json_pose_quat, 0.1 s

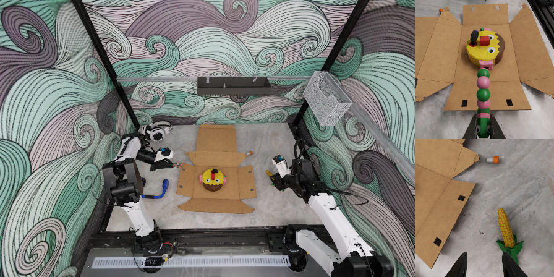R 261 -262 139, 61 24 -76, 37 -93 1, 36. L 316 249 161, -3 -79 -61, -100 6 -3, 12. Camera -128 62 890, 65 0 -76, -1 -100 -1
{"right": {"position": [0.261, -0.262, 0.139], "rotation": [0.061, -0.921, -0.180, -0.341], "gripper": 0.036}, "left": {"position": [0.316, 0.249, 0.161], "rotation": [0.313, 0.611, -0.656, 0.314], "gripper": 0.012}}

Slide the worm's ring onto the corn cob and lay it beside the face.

{"right": {"position": [0.242, -0.289, 0.105], "rotation": [0.107, -0.907, -0.236, -0.332]}, "left": {"position": [0.315, 0.249, 0.161], "rotation": [0.314, 0.611, -0.656, 0.313], "gripper": 0.000}}
